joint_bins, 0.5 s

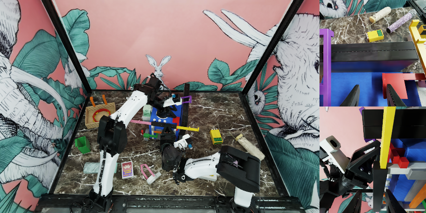R joints 69 106 47 62 67 88, 302 17 200, 100 1 1, 1 0 -100, 35. L joints -29 126 120 -60 48 64, 402 -24 193, -8 -79 -61, -99 14 -5, 40. Camera -122 55 888, 63 0 -77, 0 -100 1

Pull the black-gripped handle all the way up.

124 130 131 127 124 128 93 128 128 128 128 128 128 106
